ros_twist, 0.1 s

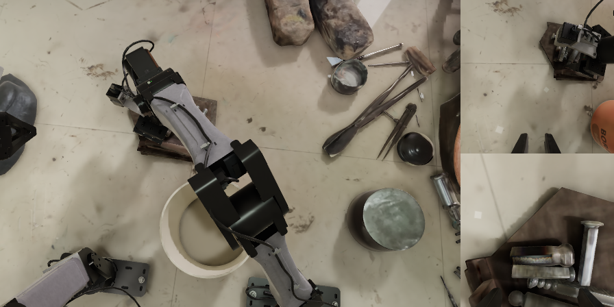R 359 154 39, 7 33 -94, 97 -25 -2, 67. L 240 302 261, 43 -18 -89, 0 -98 20, 15. Camera 111 -59 749, 26 3 -97, 12 -99 0

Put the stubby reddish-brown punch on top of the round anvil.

right_twist: {linear: {x: 0.000, y: 0.000, z: 0.000}, angular: {x: -0.06, y: -0.01, z: -0.01}}
right_gripper: {position: 0.067}
left_twist: {linear: {x: 0.000, y: 0.000, z: 0.000}, angular: {x: 0.00, y: 0.00, z: 0.00}}
left_gripper: {position: 0.014}
